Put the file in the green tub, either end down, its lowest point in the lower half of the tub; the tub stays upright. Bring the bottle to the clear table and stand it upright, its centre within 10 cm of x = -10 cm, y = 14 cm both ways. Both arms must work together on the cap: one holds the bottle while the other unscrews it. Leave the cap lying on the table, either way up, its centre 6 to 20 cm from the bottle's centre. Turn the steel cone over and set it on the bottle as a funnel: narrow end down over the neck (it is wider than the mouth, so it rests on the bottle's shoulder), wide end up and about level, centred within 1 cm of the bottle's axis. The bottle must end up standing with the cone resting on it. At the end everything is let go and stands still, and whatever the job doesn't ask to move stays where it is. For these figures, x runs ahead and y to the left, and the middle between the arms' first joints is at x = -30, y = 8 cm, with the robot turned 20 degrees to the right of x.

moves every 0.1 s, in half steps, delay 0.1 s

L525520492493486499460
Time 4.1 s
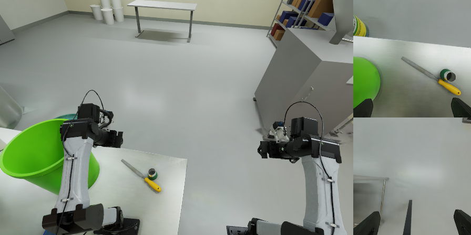C547 R607644337502588548600500497092 L431645349506589544600497493093

L548540483486472498460
L578568466480452499478
L587578455480432502500
L587584445486418504500
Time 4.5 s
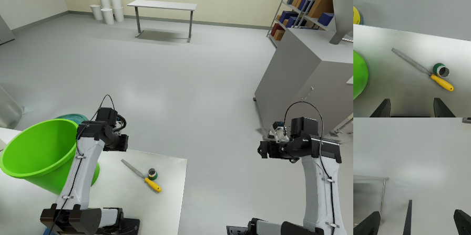C547 R607644337502588548600500497092 L443655346503594533600497500051

L581586447492408506500
L582586449501404506500
L585586454506402505500
L588592454512402505500
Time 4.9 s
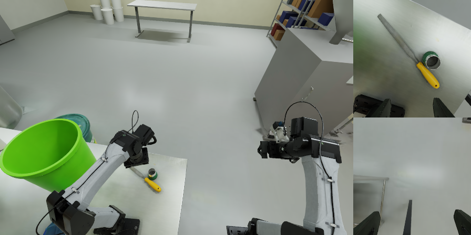C547 R607644337502588548600500497092 L461671334489597521595504530051

L591594451516404503500
L583598447522406502500
L576606446523410501500
L536602470520430501500
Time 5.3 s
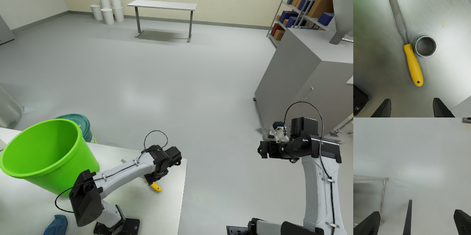C547 R607644337502588548600500497092 L478688324478596518577506563051

L498594496516450500500
L484554507512470502500
L481522507506484505500
L491504508506492502500
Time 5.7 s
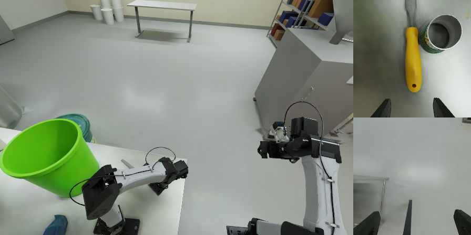C547 R607644337502588548600500497092 L481702321474595518561502579051

L492502509506494502500
L492502509506494502500
L494500508503496503500
L494500508503496503500
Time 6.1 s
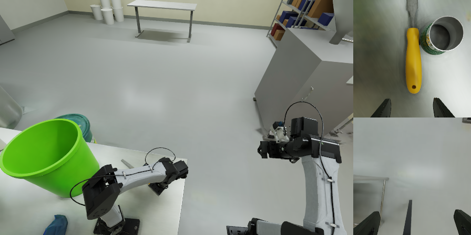C547 R607644337502588548600500497092 L481702321474595518560501580051

L494500508
L495500509
L495500509
L495500509
L496500507
L496500507
L496500507
L496500507
L496500507
L496500505
L496500505
L497500503
L497502503
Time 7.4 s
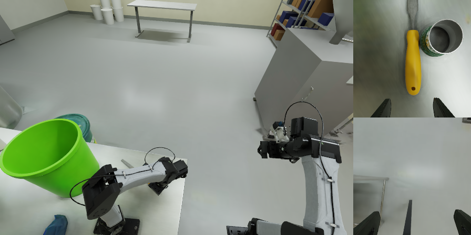C547 R607644337502588548600500497092 L480702322473595518559501581051

L499502504
L497502503
L497500503
L497500503
L497500503
L491524508
L486546514
L473564514
L468570513499502507500
L471564512499504507500
